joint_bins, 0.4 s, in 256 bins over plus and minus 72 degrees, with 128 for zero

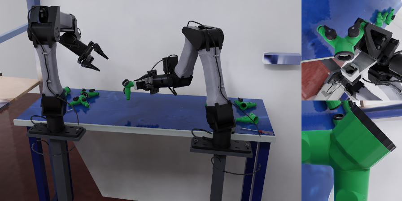R joints 37 112 47 48 -35 -92, 319 59 118, 27 93 -24, 21 18 96, 20. L joints 7 87 72 -76 56 -30, 270 206 217, 9 -81 -58, 57 -43 69, 61. Camera -1010 -241 610, 91 16 -39, 18 -98 0

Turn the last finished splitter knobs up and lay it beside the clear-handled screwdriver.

128 128 128 128 128 129 0 128 128 127 128 129 128 171
